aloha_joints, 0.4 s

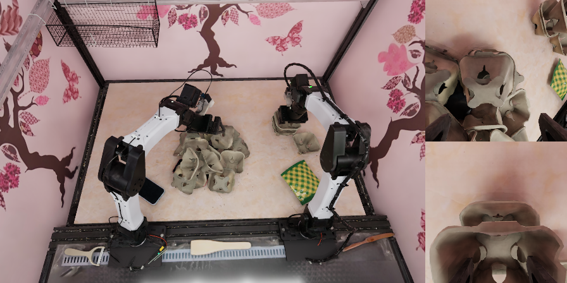R joints 2 112 89 -53 1 2, 424 -295 93, 24 0 -97, 0 -100 0, 54. L joints -27 108 86 -42 28 -14, 363 25 139, 14 -59 -79, -39 -77 50, 92. Camera -126 47 917, 49 -2 -87, -4 -100 0
[-0.469, 1.883, 1.509, -0.724, 0.482, -0.242, 1.00, 0.030, 1.949, 1.554, -0.933, 0.011, 0.029, 0.59]

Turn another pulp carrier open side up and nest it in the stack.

[-0.499, 1.978, 1.489, -0.612, 0.442, -0.298, 1.00, 0.028, 1.981, 1.499, -0.831, 0.011, 0.027, 0.70]
